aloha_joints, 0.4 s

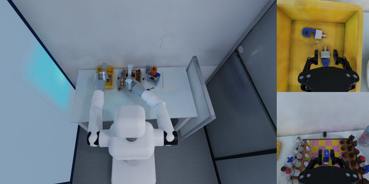R joints 67 -5 -79 -45 87 11 -52, 698 33 125, 86 -3 -51, -3 -100 1, 20. L joints -60 11 25 -34 -36 53 12, 707 283 47, 57 5 -82, 9 -100 0, 36. Camera -175 -29 1339, 47 -1 -88, 0 -100 1
[-1.054, 0.191, 0.428, -0.587, -0.633, 0.933, 0.217, 0.52, 1.168, -0.088, -1.377, -0.783, 1.516, 0.195, -0.899, 0.29]

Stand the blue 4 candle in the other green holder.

[-1.112, 0.151, 0.481, -0.388, -0.602, 0.815, 0.135, 0.47, 1.153, -0.007, -1.382, -0.978, 1.513, 0.221, -1.007, 0.31]
